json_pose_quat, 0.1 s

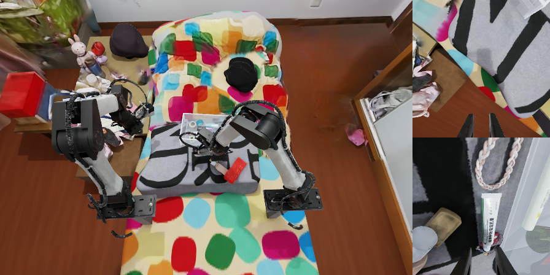R 269 -53 38, 30 -7 -95, 95 1 30, 26. L 326 300 174, 12 -16 -98, -77 -64 1, 16. Camera -174 21 996, 48 -2 -88, -4 -100 0
{"right": {"position": [0.269, -0.053, 0.038], "rotation": [0.133, 0.700, 0.697, 0.085], "gripper": 0.026}, "left": {"position": [0.326, 0.300, 0.174], "rotation": [0.047, 0.901, -0.422, 0.086], "gripper": 0.016}}

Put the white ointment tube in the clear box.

{"right": {"position": [0.285, -0.048, 0.040], "rotation": [0.132, 0.706, 0.689, 0.100]}, "left": {"position": [0.325, 0.300, 0.174], "rotation": [0.047, 0.901, -0.422, 0.085]}}
